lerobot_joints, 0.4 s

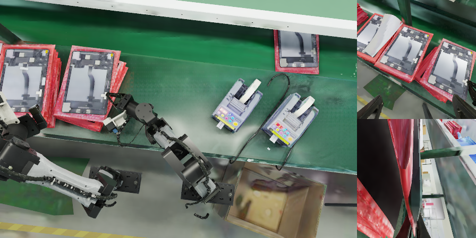R joints 47 111 49 58 -20 -86, 308 225 153, 39 92 -7, 12 2 99, 8. L joints 67 77 112 -86 26 28, 172 406 384, 62 35 -71, 50 -87 0, 93. Camera 74 -61 1219, 17 2 -99, 12 -99 0
{"right_j1.pos": 47.0, "right_j2.pos": 111.0, "right_j3.pos": 48.6, "right_j4.pos": 58.1, "right_j5.pos": -20.1, "right_j6.pos": -85.5, "right_grip.pos": 9, "left_j1.pos": 67.2, "left_j2.pos": 76.9, "left_j3.pos": 111.9, "left_j4.pos": -86.5, "left_j5.pos": 25.8, "left_j6.pos": 28.0, "left_grip.pos": 100}

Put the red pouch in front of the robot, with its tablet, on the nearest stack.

{"right_j1.pos": 47.6, "right_j2.pos": 119.0, "right_j3.pos": 46.7, "right_j4.pos": 67.7, "right_j5.pos": -21.3, "right_j6.pos": -87.3, "right_grip.pos": 0, "left_j1.pos": 67.2, "left_j2.pos": 76.9, "left_j3.pos": 111.9, "left_j4.pos": -86.5, "left_j5.pos": 25.8, "left_j6.pos": 28.0, "left_grip.pos": 100}
